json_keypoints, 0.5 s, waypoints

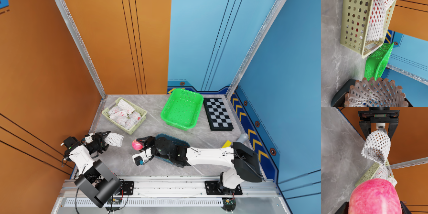R 170 165 208, 40 86 -31, 50 9 86, 55. L 242 357 164, 77 -51 -39, 44 -2 90, 55. Camera -135 50 879, 65 0 -76, 0 -100 0
{"right": {"points": [122.4, 61.7, 246.1, 151.4, 161.9, 175.8, 188.7, 168.4, 240.9]}, "left": {"points": [149.8, 417.9, 210.7, 258.7, 356.2, 197.8, 225.5, 357.8, 130.1]}}

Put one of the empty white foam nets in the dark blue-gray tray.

{"right": {"points": [232.1, -19.0, 234.8, 301.9, 66.8, 185.2, 325.2, 53.4, 206.9]}, "left": {"points": [178.8, 214.6, 267.3, 239.6, 168.5, 173.1, 212.6, 181.3, 155.7]}}
